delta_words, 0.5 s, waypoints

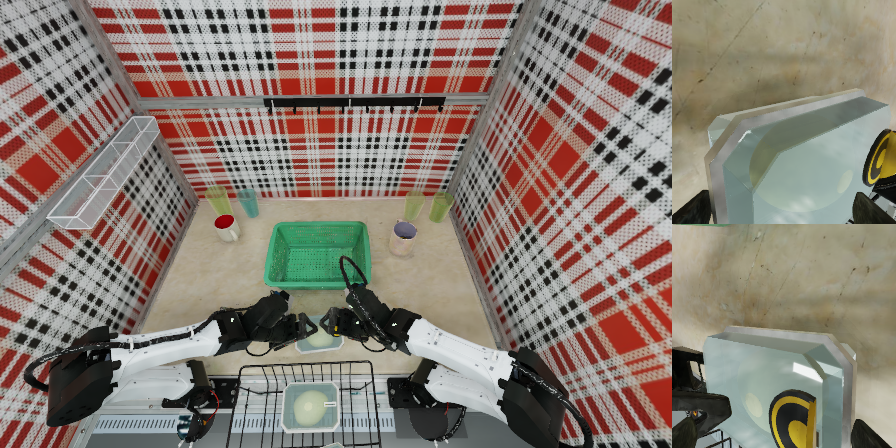R -11 776 274, -64 73 23, 75 66 3, 88. L -101 802 262, 63 75 18, 75 -65 8, 84. Camera 866, -1 76 65, 100 1 0

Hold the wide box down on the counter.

R right 37 up 25 near 9 tipnear 2 ccw 2 tipright 13 close 32 L left 20 down 31 near 10 tipnear 2 ccw 2 tipleft 4 open 4
